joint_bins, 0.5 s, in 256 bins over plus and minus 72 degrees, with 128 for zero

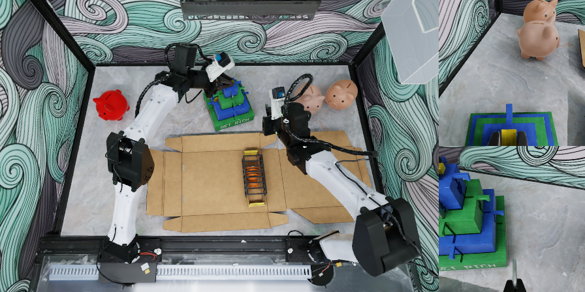R joints 21 91 55 3 4 4, 434 -153 168, 81 23 -54, 26 -97 -3, 1. L joints -20 139 128 -30 44 30, 535 -22 183, 27 -84 -47, -95 -31 2, 12. Camera 39 10 893, 35 0 -94, 0 -100 0

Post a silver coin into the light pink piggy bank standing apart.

109 137 155 95 117 118 0 128 128 128 128 128 128 0
